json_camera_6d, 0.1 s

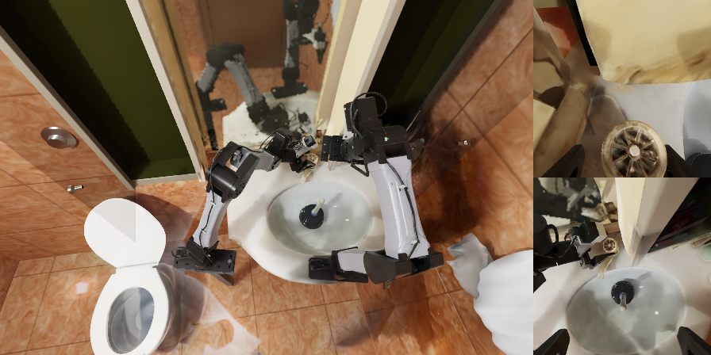R 216 -72 729, 1 -2 100, 100 10 -1, 92. L 177 -78 1028, 85 5 52, 25 84 -48, 63. Camera 931, 2 -46 -89
{"right": {"position": [0.216, -0.072, 0.729], "rotation": [0.096, -0.995, -0.021, 0.995, 0.096, -0.010], "gripper": 0.092}, "left": {"position": [0.177, -0.078, 1.028], "rotation": [0.464, -0.535, -0.706, 0.245, 0.843, -0.478], "gripper": 0.063}}

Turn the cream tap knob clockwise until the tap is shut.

{"right": {"position": [0.216, -0.072, 0.729], "rotation": [0.096, -0.995, -0.021, 0.995, 0.096, -0.010], "gripper": 0.092}, "left": {"position": [0.176, -0.079, 1.007], "rotation": [0.422, -0.603, -0.677, 0.455, 0.787, -0.417], "gripper": 0.064}}
